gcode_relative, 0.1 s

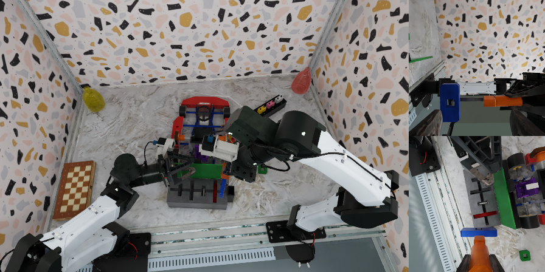R 115 -58 312, 13 44 -89, 95 -31 -1, 19. L 166 42 242, 13 -99 1, 0 1 100, 67. Camera -157 17 910, 54 -3 -84, -8 -100 -2

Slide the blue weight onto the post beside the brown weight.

T1 G91 G1 X0.0 Y0.0 Z0.0 A0.0 B0.0 C0.0 S5.4
T2 G91 G1 X-11.3 Y-6.7 Z-5.5 A0.0 B-0.1 C-0.2 S67.9
